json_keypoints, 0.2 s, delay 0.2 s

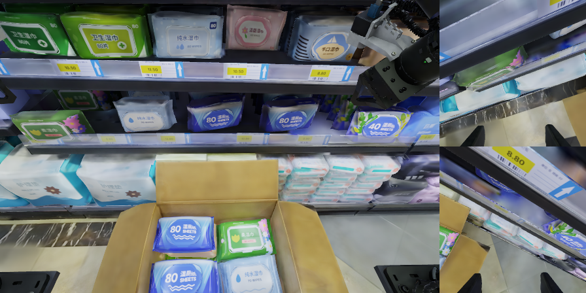R 268 -285 239, 60 2 -80, 42 -86 29, 50. L 275 412 240, 63 0 -78, -30 -92 -25, 51. Camera -73 2 431, 72 -2 -70, -2 -100 1
{"right": {"points": [196.9, -287.5, 334.9, 253.6, -254.9, 228.4, 283.1, -315.2, 248.8]}, "left": {"points": [199.2, 411.8, 333.7, 263.8, 379.4, 231.5, 285.4, 444.8, 249.2]}}

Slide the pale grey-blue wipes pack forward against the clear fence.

{"right": {"points": [194.9, -193.2, 290.9, 273.5, -164.7, 198.0, 305.4, -213.5, 236.2]}, "left": {"points": [193.2, 395.3, 290.5, 277.6, 368.7, 202.2, 305.8, 418.9, 241.6]}}
